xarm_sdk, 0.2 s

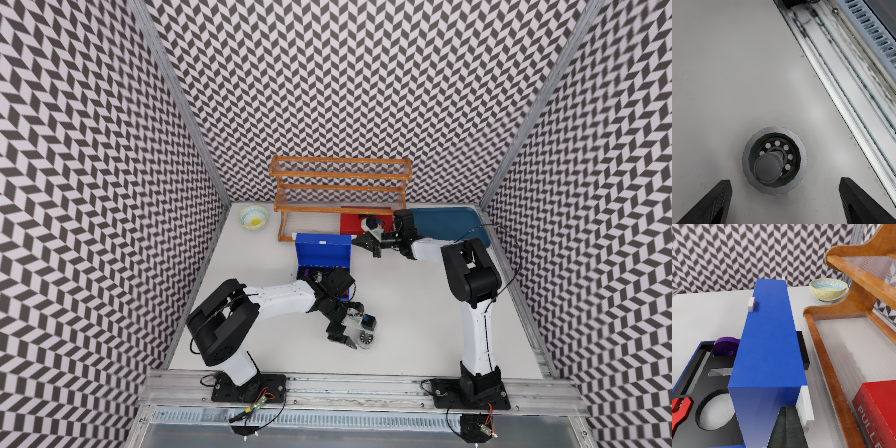R 438 4 121, 10 96 -25, 99 -10 -1, 0. L 138 -1 72, -28 -60 -75, -91 42 0, 76. Camera -139 46 908, 64 3 -77, 3 -100 -1
right.set_servo_cartesian([438.0, 4.2, 121.1, -178.5, -75.7, 82.7])
right.set_gripper_position(0)
left.set_servo_cartesian([138.2, -0.8, 72.2, 179.9, -41.0, -114.7])
left.set_gripper_position(691)

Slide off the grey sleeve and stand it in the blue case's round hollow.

right.set_servo_cartesian([438.0, 4.1, 120.8, -178.2, -75.7, 82.3])
left.set_servo_cartesian([139.4, -17.8, 57.5, 180.3, -40.4, -113.3])
left.set_gripper_position(693)
